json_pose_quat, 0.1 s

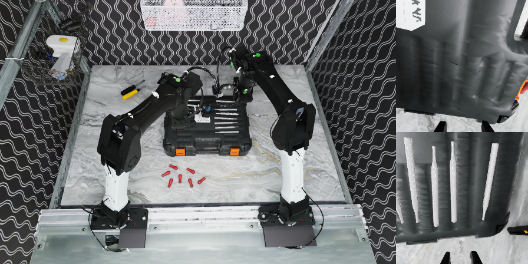R 432 -149 152, 13 3 -99, 99 -1 13, 17. L 325 86 139, 6 2 -100, -99 -14 -6, 28. Camera -148 40 944, 48 -2 -88, -2 -100 2
{"right": {"position": [0.432, -0.149, 0.152], "rotation": [0.034, 0.708, 0.703, 0.057], "gripper": 0.017}, "left": {"position": [0.325, 0.086, 0.139], "rotation": [0.027, -0.753, 0.657, -0.015], "gripper": 0.028}}

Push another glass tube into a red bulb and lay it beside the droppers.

{"right": {"position": [0.432, -0.127, 0.138], "rotation": [0.031, 0.713, 0.699, 0.047], "gripper": 0.016}, "left": {"position": [0.289, 0.069, 0.139], "rotation": [0.020, -0.790, 0.612, -0.016]}}
